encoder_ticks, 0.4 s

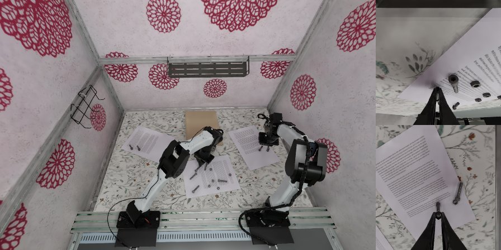R joints -13 106 75 -45 0 0, 384 -389 72, 25 -7 -97, -21 -98 1, 12. L joints -47 145 124 -85 3 -7, 279 -9 18, -20 17 -96, -64 -77 0, 7. Camera -125 61 880, 63 0 -77, -1 -100 -1
1900,3253,2900,1540,2050,2046,12,1510,3692,3453,1083,2079,1970,7

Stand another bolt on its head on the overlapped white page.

1899,3255,2896,1526,2048,2047,0,1510,3692,3453,1083,2079,1970,0
